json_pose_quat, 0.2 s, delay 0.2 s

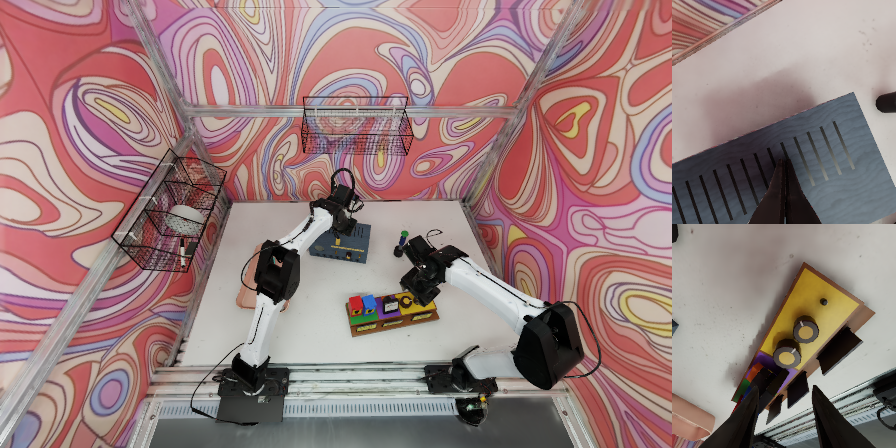R 220 -181 108, 8 10 -99, -77 -63 -12, 49. L 490 18 118, 41 -26 -87, -53 -85 0, 0. Camera -121 64 886, 64 -1 -77, -1 -100 0
{"right": {"position": [0.220, -0.181, 0.108], "rotation": [0.062, -0.903, 0.425, -0.012], "gripper": 0.049}, "left": {"position": [0.490, 0.018, 0.118], "rotation": [0.069, 0.931, -0.267, 0.241], "gripper": 0.000}}

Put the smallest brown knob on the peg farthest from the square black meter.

{"right": {"position": [0.252, -0.147, 0.129], "rotation": [0.018, -0.948, 0.209, -0.239], "gripper": 0.046}, "left": {"position": [0.487, 0.024, 0.089], "rotation": [0.056, 0.940, -0.261, 0.213]}}
